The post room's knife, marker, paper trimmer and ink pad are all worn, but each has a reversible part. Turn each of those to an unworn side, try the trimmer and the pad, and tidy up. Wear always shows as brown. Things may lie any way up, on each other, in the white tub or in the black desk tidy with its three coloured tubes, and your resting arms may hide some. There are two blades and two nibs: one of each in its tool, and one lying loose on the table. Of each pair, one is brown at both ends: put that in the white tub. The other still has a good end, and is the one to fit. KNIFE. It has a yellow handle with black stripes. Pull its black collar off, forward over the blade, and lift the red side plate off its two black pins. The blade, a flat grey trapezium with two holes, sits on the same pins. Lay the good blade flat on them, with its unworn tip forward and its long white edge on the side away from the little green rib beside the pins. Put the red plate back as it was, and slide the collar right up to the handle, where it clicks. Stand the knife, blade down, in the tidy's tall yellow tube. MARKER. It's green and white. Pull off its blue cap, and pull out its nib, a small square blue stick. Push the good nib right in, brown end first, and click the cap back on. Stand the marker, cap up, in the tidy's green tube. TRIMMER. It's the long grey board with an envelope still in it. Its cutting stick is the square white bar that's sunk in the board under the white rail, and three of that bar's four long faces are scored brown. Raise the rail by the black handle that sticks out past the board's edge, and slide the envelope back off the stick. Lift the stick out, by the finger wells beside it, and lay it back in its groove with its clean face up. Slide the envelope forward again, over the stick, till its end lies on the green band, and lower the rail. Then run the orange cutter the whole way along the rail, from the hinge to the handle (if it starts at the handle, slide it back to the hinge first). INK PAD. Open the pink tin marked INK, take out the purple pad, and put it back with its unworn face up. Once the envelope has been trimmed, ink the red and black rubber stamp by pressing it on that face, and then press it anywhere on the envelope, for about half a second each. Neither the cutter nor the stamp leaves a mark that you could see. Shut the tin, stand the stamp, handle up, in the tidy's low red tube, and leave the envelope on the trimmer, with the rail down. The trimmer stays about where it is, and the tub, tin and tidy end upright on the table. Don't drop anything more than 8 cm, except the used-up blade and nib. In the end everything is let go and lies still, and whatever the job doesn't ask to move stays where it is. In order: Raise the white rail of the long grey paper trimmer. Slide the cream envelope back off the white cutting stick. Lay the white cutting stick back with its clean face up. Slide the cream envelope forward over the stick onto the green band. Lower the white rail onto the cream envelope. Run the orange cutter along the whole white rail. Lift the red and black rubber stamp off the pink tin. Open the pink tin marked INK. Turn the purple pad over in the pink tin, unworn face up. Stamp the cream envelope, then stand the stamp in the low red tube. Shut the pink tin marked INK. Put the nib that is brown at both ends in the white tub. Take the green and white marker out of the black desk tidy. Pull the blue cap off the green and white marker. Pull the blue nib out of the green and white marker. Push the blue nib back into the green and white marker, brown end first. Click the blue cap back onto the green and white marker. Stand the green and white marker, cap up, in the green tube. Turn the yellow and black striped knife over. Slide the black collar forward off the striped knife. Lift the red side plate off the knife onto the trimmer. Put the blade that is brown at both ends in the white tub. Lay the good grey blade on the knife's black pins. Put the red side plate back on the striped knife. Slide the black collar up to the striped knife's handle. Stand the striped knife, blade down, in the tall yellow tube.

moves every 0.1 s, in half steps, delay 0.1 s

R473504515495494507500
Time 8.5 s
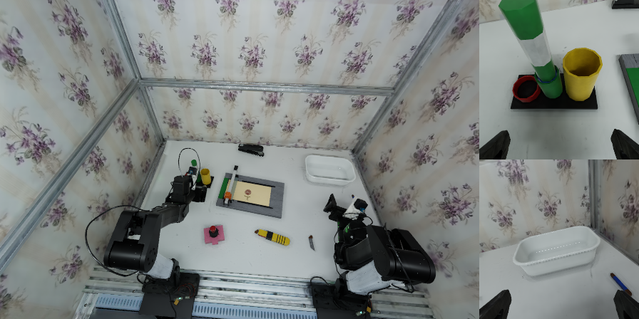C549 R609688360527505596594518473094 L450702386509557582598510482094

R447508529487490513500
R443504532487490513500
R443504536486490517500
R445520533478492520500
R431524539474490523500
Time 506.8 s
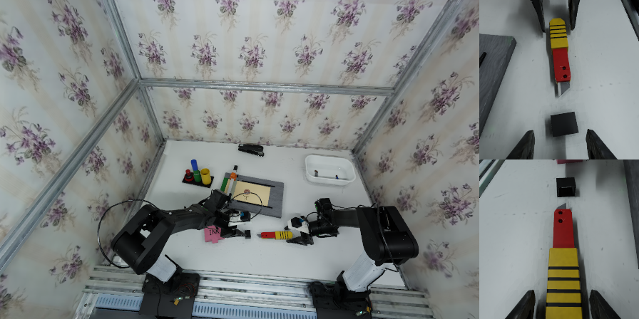C549 R551718333417556500499500600049 L507709335577564494492500400048

R498508500
R498508498
R500508498
R500506498
R500504500498498500494
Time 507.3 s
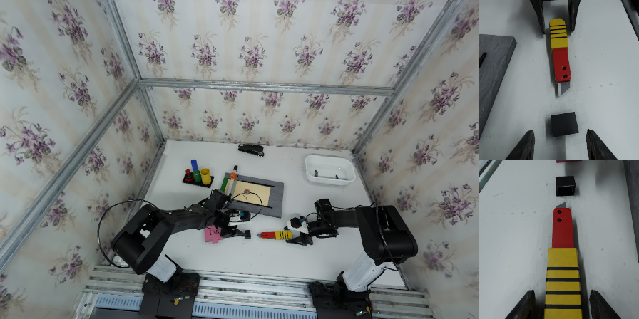C549 R550719333417556500500499600049 L507709335577564494492501400048

R500502500500498500494
R500500500500498500488
R500498502502498500488
R500496502502498500488
R500496502502498500488
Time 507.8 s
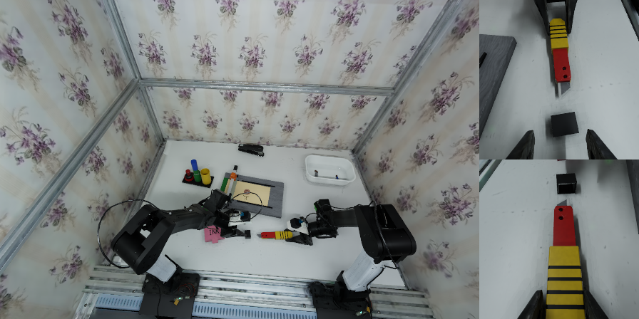C549 R550720333417556499500501600033 L507709335577564494492501400048

R500496502500500500488
R500498502502500500488
R500498504502500500494
R500498504502500500494
R500498504502500500494
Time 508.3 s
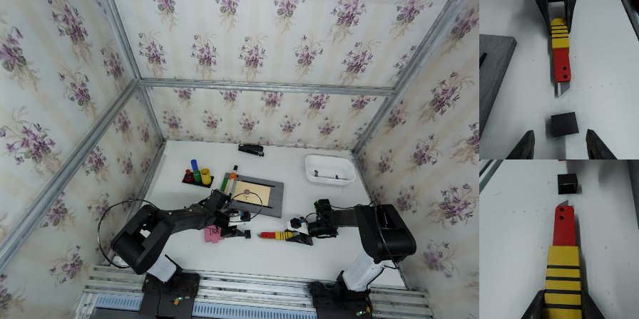C549 R550720333417556499499501600031 L507709335577564494492501400048

R500498502500500500504
hold
hold
hold
hold
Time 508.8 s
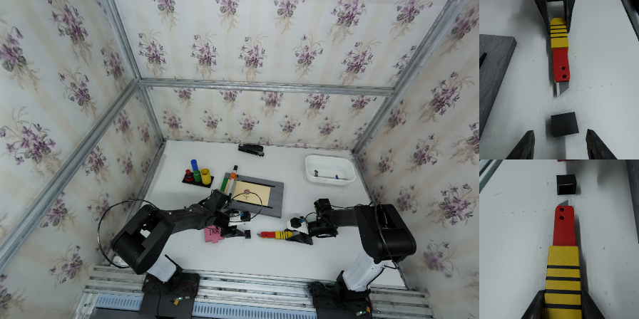C549 R550719333417556499499500600031 L507709335577564494492501400048

L508516497500490500500
L514528497500482500500
L516538495500478498500
L510530499500480498500
L509520509502482498500
L509514513504484496500
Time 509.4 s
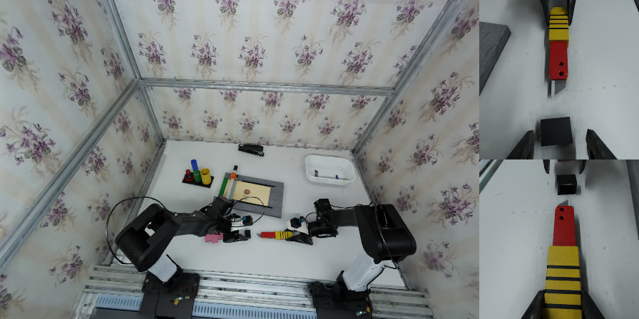C549 R550719333417556499499501600031 L509714333576565499499499400049

L507518507504486496500
L502522502502488498500
L502514502502490498500
L502512504504494498500
L500514502
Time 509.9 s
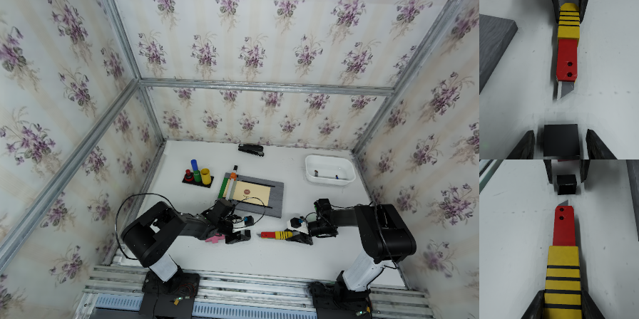C549 R550719333417556499499501600031 L511717335576564504505500400049

L498518498
L496514496
L496508498
L498504498
L496506496
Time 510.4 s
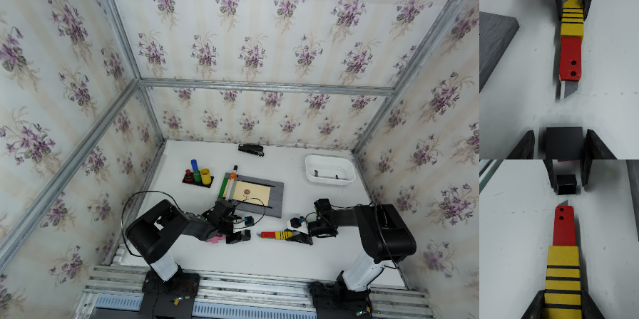C549 R550719333417556499499501600031 L511719335577564505506500400049

L496506496
L495506494
L496504496500498500495
L498502498500498500495
L500500500500500498492
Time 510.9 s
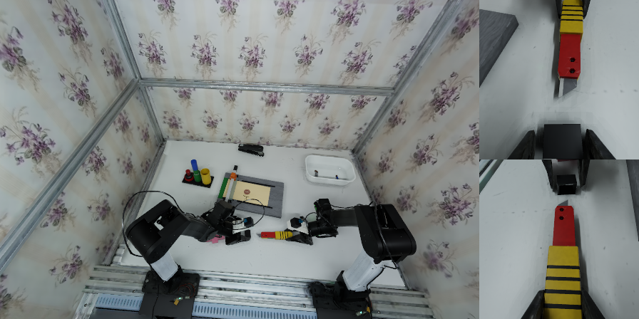C549 R550719333417556499499501600031 L510719335577564505507501400046

L500500500500500498492
L500500498500500500492
L500500498498500500492
L500500500498500500492
L500500500500500500492
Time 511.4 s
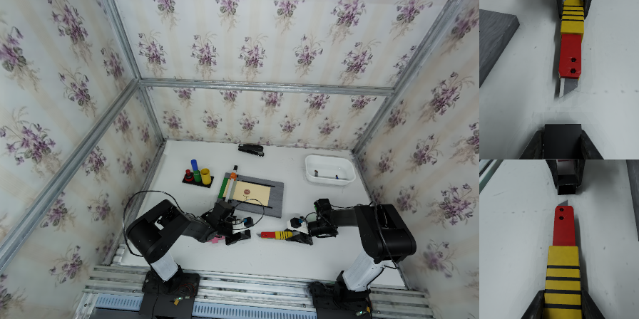C549 R550719333417556499499501600031 L511719335577564506507501400031

L500500498500500500492
L500500500500500500495
L500500500500500500495
L500500500500500500506
hold
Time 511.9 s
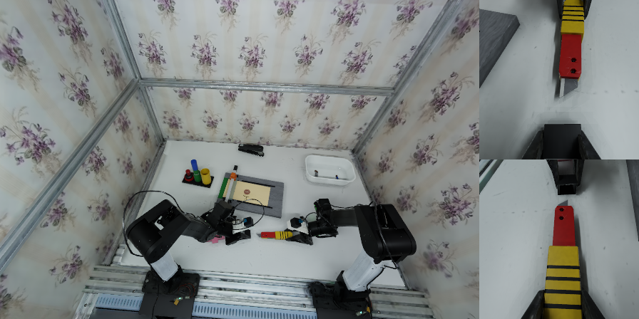C549 R550719333417556499499501600031 L511719335577564506507501400030

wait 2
L508500497500504500500
L514500497500508500500
L520500496500510500500
L524500498500512500500
L524500496498514500500
L522502494498514502500
L517502492498512502500
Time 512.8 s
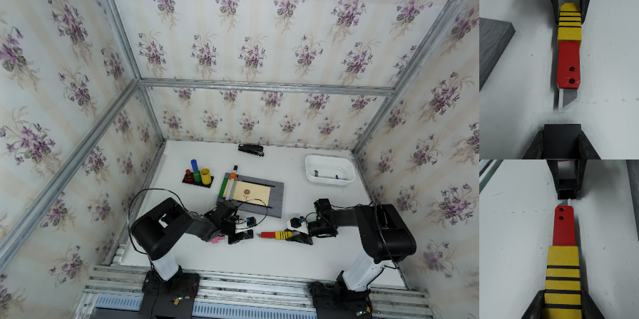C549 R550719333417556499499501600031 L514719335577563503503501400030

L509502493498510502500
L505502493498508500500
L503502494498506500500
L501502494498506500500
L502502496
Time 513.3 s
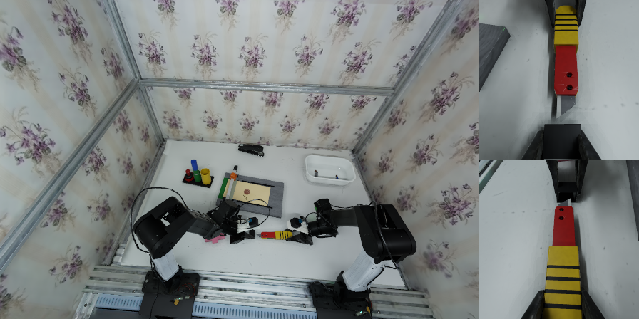C549 R550719333417556499499501600031 L515719335577564501501501400030

L502502496
hold
hold
hold
hold
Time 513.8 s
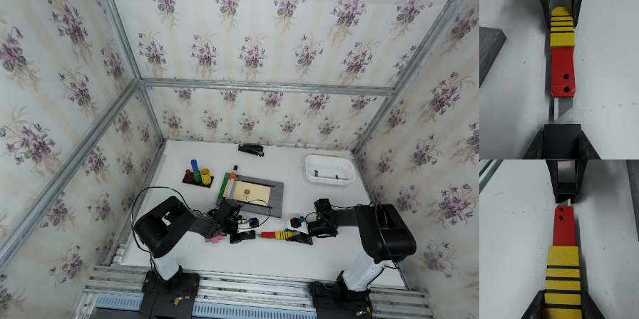C549 R550719333417556499499501600031 L516719334577563499498501400030

hold
L510500499500500502508
L520500498
L528500497
L530500501
L531500507500494500500
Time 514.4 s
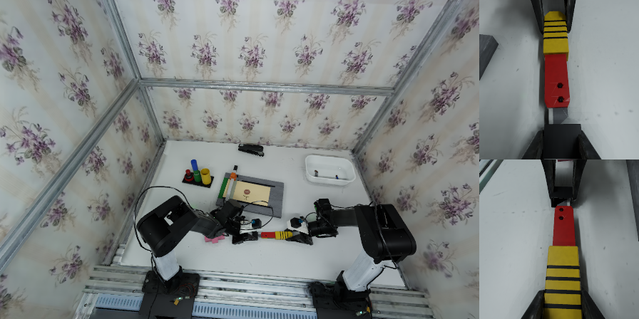C549 R550719333417556499499501600031 L519719333577564496495500400030

L533500509502494500500
L535500509502492500500
L537500509502492502500
L541500506502494500500
L541500504
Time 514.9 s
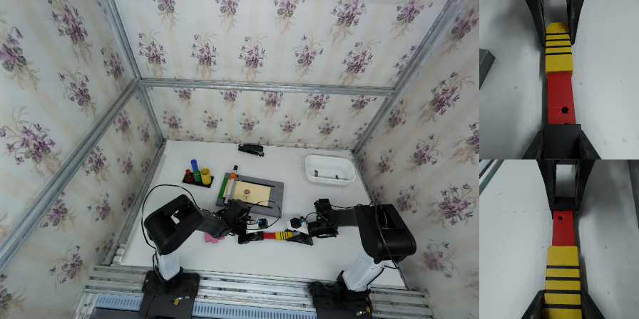C549 R551719332417556498499501600030 L525719333577564496495500400030

L539500504500494500500
L539500504500494500500
L530500503
L532500501
L530500501
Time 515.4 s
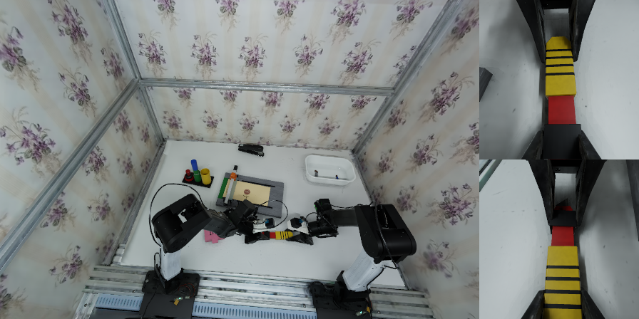C549 R551719333417556499499501600030 L531719333577564497496500400030

L524500500
L520500500
L520500500
L518500502
L520500502
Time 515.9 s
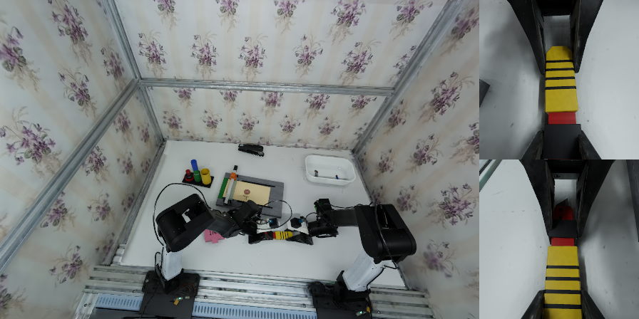C549 R551719333417556499499500600030 L535719333577564497496500400030

L522500502
L522500500
L518500500
L514500501
L510500501
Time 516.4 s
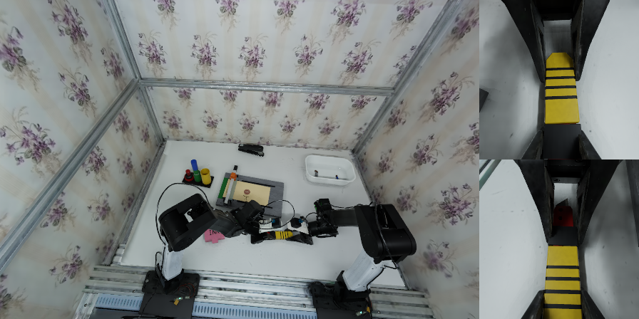C549 R551719333417556499499500600030 L537719333577564497496500400030

L510500501
L510500501
L510500501
L508500501
L508500501
L508500501
L510500501
L510500501
L508500501
L508500501
L508500501
L508500501
R498500498500500500520 L510500501502498500519
R500500498500500500520 L510500501502498500519
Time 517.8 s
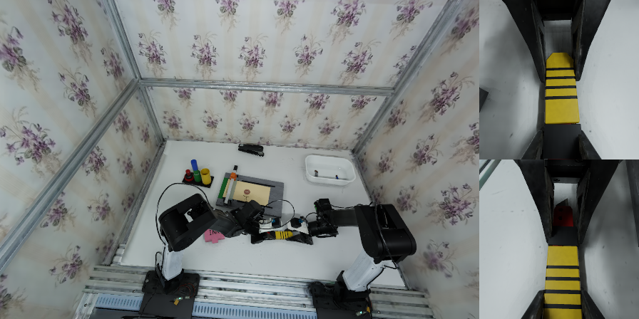C549 R550719333417556499499500600034 L537720333577564497496499400034

R502502500500500498514 L506496503504496498511
R508506503 L499496512504494498500
R508506503 L497496510
R508506503 L497496508
R516498502 L497484506
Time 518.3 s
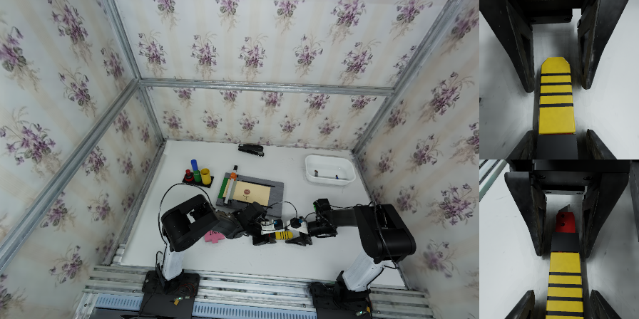C549 R549718333416554498498500600050 L539720332576564497497500400048

R526490502 L494472505
R532470501 L484452504
R534456497 L474434502
R531446491 L466424501
R529446487497498494500 L460432498
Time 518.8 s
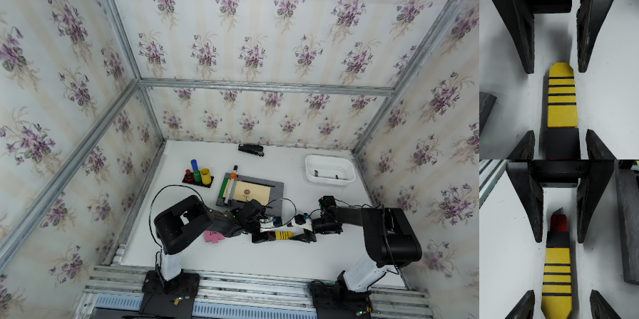C549 R553713335416554501500498600050 L537714334577563500499501400048

R520468482493498495500 L465462489496504504500
R512488479491498495500 L474486484494506505500
R506504481491496495500 L484500481494508505500
R507508487493498495500 L488500483496508502500
R507508493 L491496487498508500500
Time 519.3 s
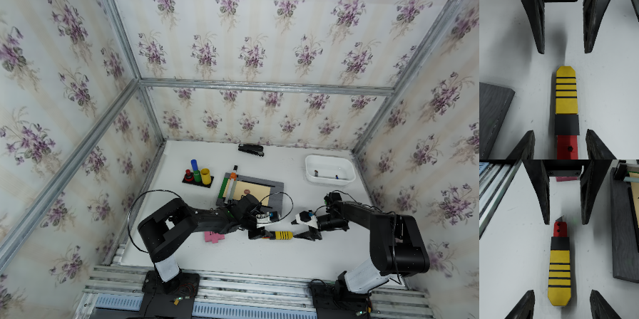C549 R556706334416554500499499600050 L534708335577564501501501400048

R508508495 L493494489498506500500
R506508497 L495492490
R504506500 L497490494
R502504500 L500492496
hold
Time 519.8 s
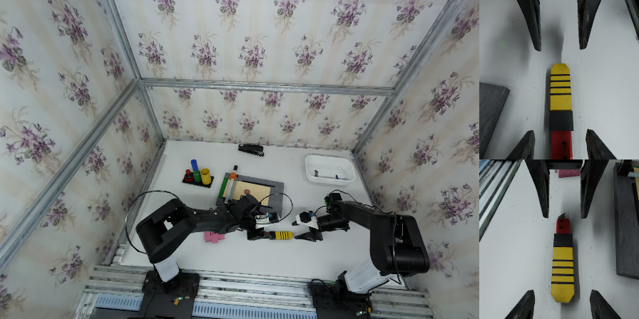C549 R556707333417556499499500600050 L533707333577564498498500400048

hold
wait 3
R516492502496514498500
R531482507493528493500
R545474508491540489500
R547470504491546487500
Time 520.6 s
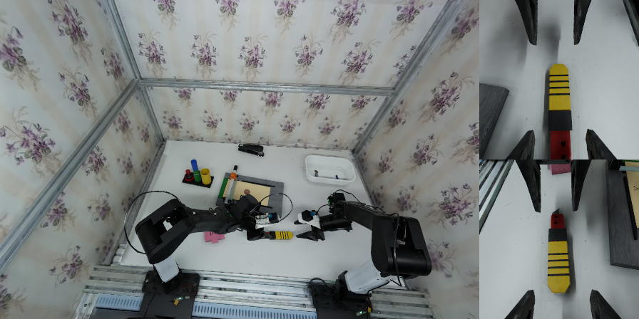C549 R560706334418558505506501600050 L532707333577564498498500400048

R546472502487548487500 L510502501501500514500
R546478502483548488500 L518504502501500528500
R549478503483548490500 L529502505502498540500
R548480501481550490500 L530510503503498548500
R548480501483550490500 L514532499499496556500
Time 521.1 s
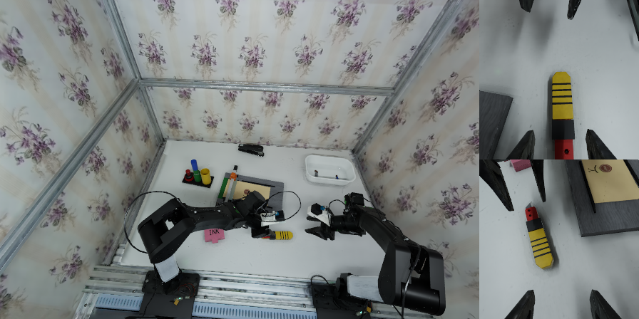C549 R570699337428565525536503593050 L537703334571570499497501400048

R548478501483550488500 L502544496498494562500
R551478503483552488500 L496546496498494564500
R553476505485552487500 L498540496500494564500
R555472511487552487500 L496536496500494564500
R556466515489552487500 L494534497500494564500
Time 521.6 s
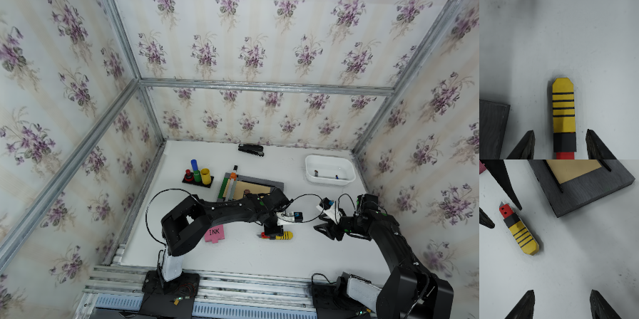C549 R579695337443573538562508578050 L544705334548588499497501400048

R558466515491552487500 L489534495498492564500
R558466515491552485500 L485534493498492566500
R560466514493554485500 L481534492498492566500
R560464516493554485500 L479532490498494568500
R545472512497540488500 L469530489499494554500
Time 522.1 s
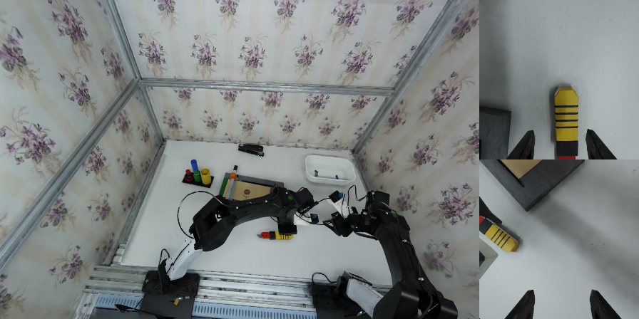C549 R589690338462581545583508555050 L551706335521598501498501400048

R543472512499538488500 L457526488498494542500
R541474512499536488500 L449522489499496532500
R542470514501534488500 L463518493500496522500
R532472515505526489500 L480516498501496514500
R527476513505524491500 L486516499501496512500
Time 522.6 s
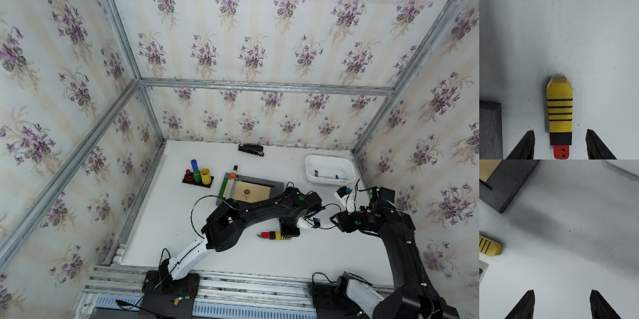C549 R595687339477586546593506536050 L549708333506600499498500400048

R525478512505522491500 L490514499501498510500
R525472514505520491500 L494514501501500508500
R526470516507520491500 L496508500
R526472516507520491500
R526476516505520491500
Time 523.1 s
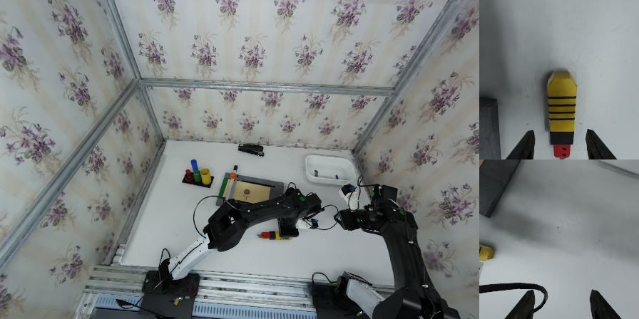C549 R599685339484587546597504526050 L547710333500600500500500400048

R519478514507514491500 L504498500
R515480515507510493500
R511484515508506495500
R509484515510504495500
R507484515510504495500
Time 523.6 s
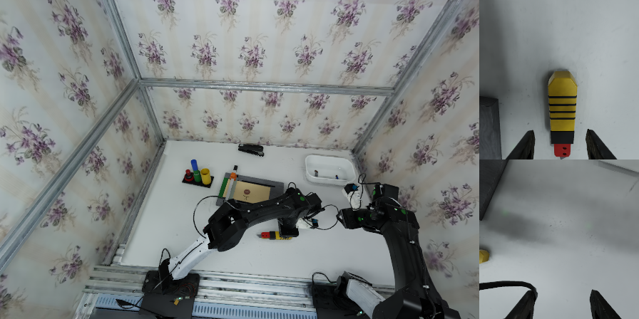C549 R601684339489588545598502520050 L547709333500600500500500400048

R505484516510504495500
R507484515510504495500
R505486516510502497500
R503488512508500497500
R501492506506498497500
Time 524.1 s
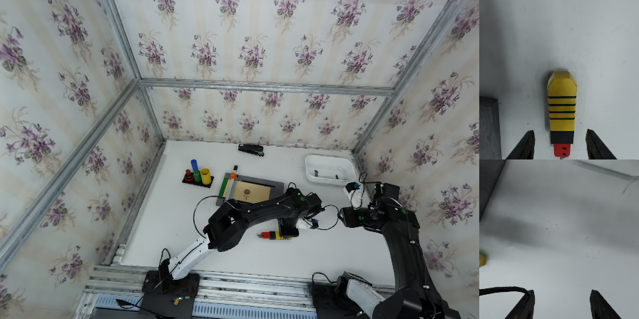C549 R602683340491588547598500517050 L547709333500600500500500400048

R498494502
hold
hold
hold
hold
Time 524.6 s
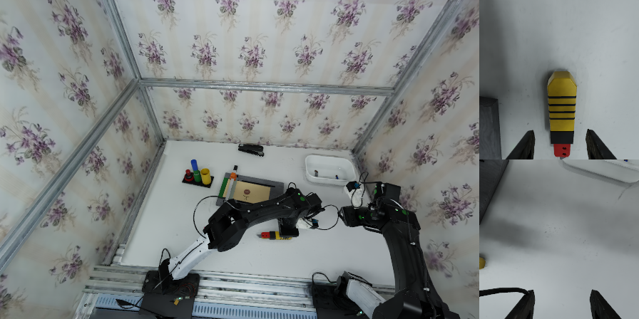C549 R602682341492587550598499518050 L547710333500600500500500400048

L500522500
L502544500500498500500
L500556498
L498560498
L498550500
L500542500
L500526500
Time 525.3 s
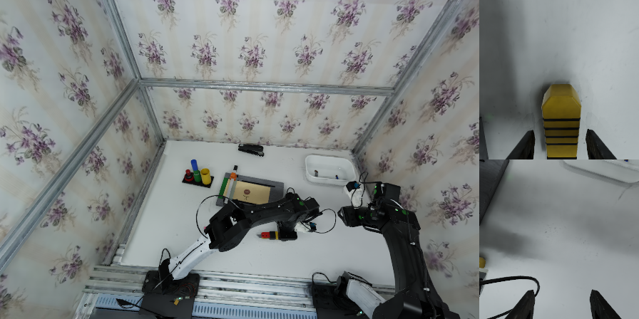C549 R602682341492587549598499518050 L547717333500600500500500400048

L496518500
L494514499
L492514497
L490512497
L490512497
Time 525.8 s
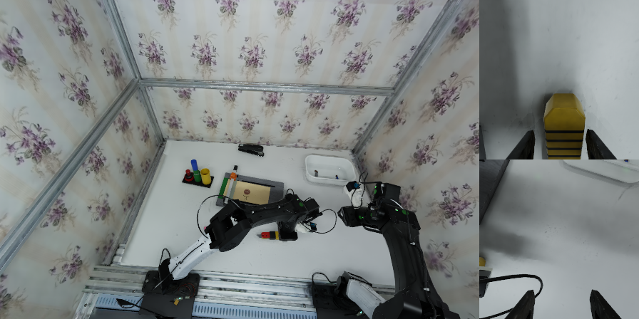C549 R602682341492587550598499518050 L548719334502600501500501400048

L490510497498498504494
L494506499498498502494
L496504500500498502488
L498502500500498502488
L498502500500500500488
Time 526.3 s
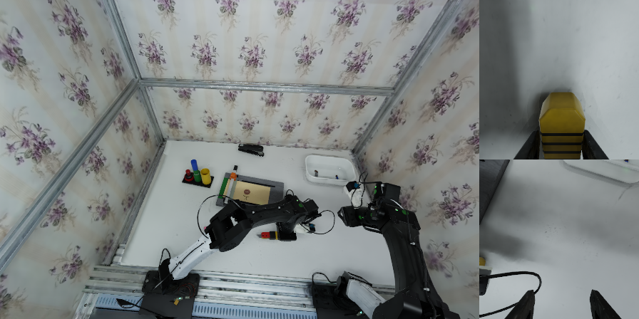C549 R602682341492587550598499518050 L547720333500600500500500400036

L500500500500500500488
L500500500500500500488
L500500500500500500494
L500500500500500500494
L500492500500500500494
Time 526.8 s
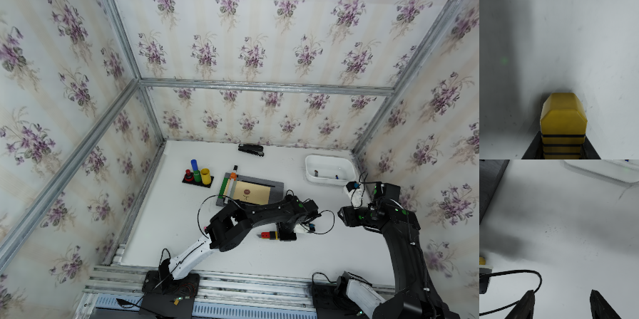C549 R602682341492587549598499518050 L547720333500600500501500400030

L500484500500500500504
L500478500
L502470500
L502456500
L502440502
L504446502
L502458502
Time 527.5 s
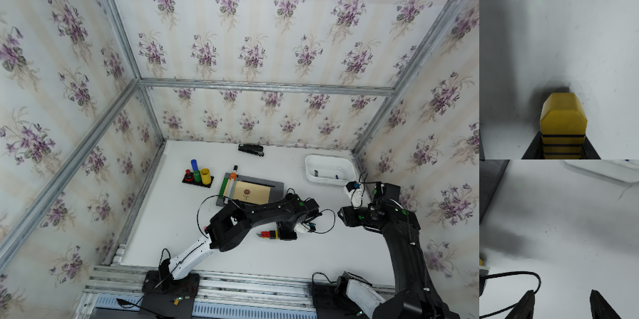C549 R602682341492587549598499518050 L547717333499600500501500400030

L500468500
L502470502
L506470501
L508470501
L508472503
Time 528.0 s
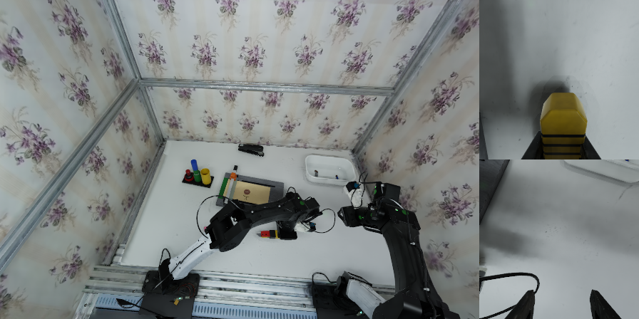C549 R602682341492587549598499518050 L546716333498600500501500400030

L506476501
L502482502
L502486500
L502486502
L502488502
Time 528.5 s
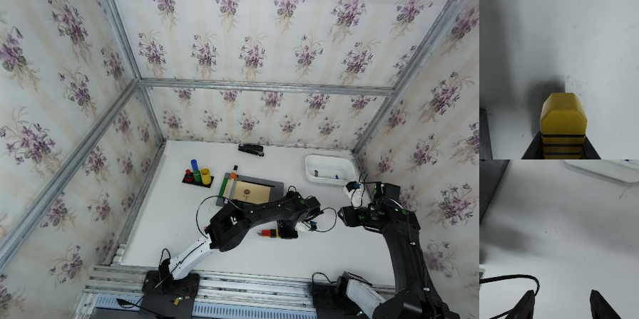C549 R602682341492587549598499518050 L547715333498600500501500400030

L504488502
L504490502
L502496500
hold
hold
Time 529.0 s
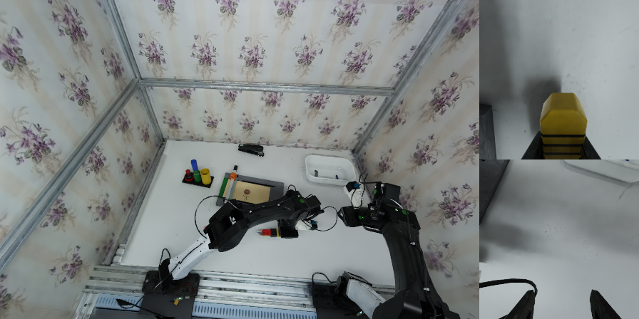C549 R602682341492587549598499518050 L547713333500600500501500400030

hold
L485494515508488495500
L471484531517476490500
L458474542525468486500
L459470558530462481500
L466472569534458479500
L467480571536456478500
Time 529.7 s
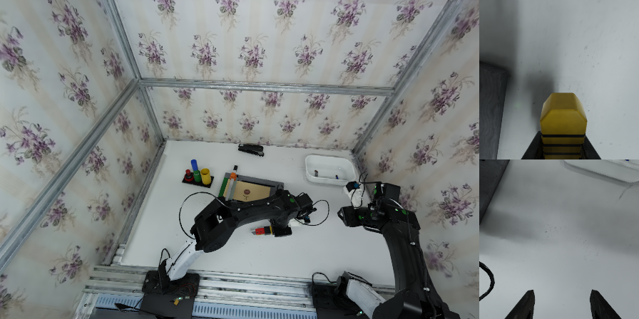C549 R602682341492587549598499518050 L539707336504599510515509402030

L466484569536456480500
L464482568536456480500
L464478570536456478500
L463474572538454478500
L461474574538454478500
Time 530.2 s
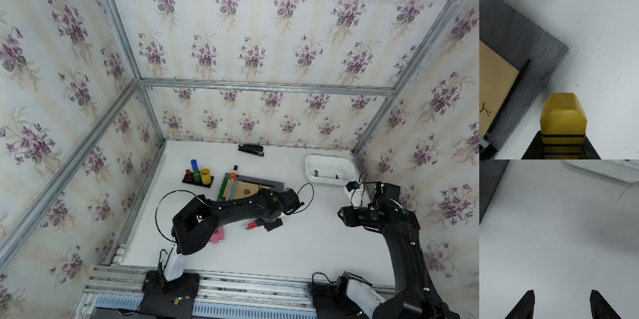C549 R602682341492587549598499518050 L530702346510595531540525412030

L461474574538454478500
L459474572538454478500
L457472572538454480500
L457470572540454480500
L457468572540454480500
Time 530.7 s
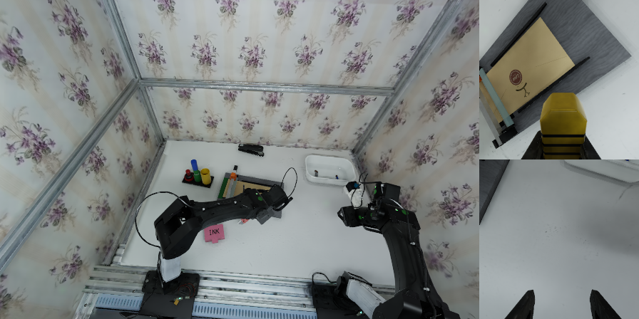C549 R602682341492587549598499518050 L521696355509586551564534431030

L453468573540454480500
L451468573540454480500
L451466571542454480500
L449466571542452480500
L448464569542452480500
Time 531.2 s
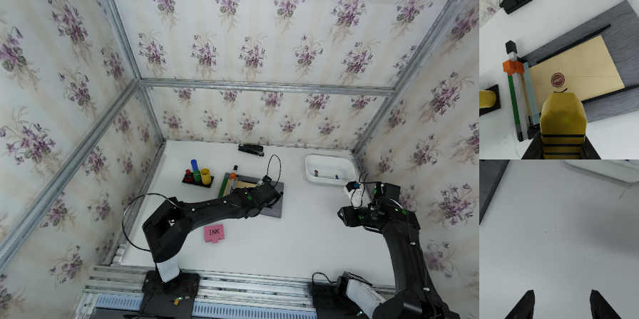C549 R602682341492587549598499518050 L512690365502574568582537457030

L446462569542452480500
L444462568542452480500
L444460566542452480500
L442460564542452480500
L442460564542452480500
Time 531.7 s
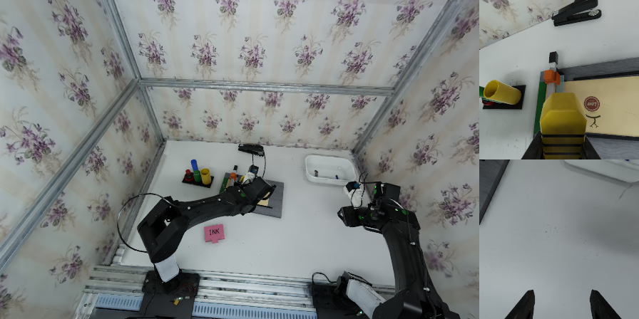C549 R602682341492587549598499518050 L502684375490559580594532487030

L440460562542452480500
L437460560542452482500
L437462558542450482500
L439466556543450484500
L456478542533462489500
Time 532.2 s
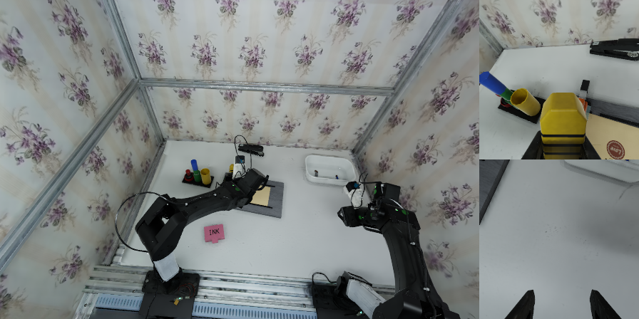C549 R602682341492587549598499518050 L492677385475544586596520518030

L464482542529466491500
L468484541527468491500
L468484543527468489500
L473490535524474494500
L477492530520476494500
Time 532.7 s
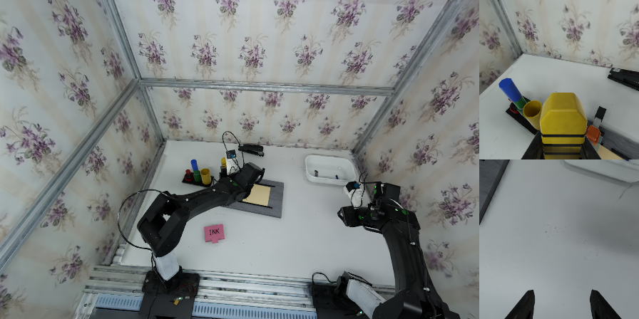C549 R602682341492587549598499518050 L485672391463535586593509536030

L481494528518478496500
L481496528518478496500
L478500526516480498500
L480502524516480498500
L482500524514480499500
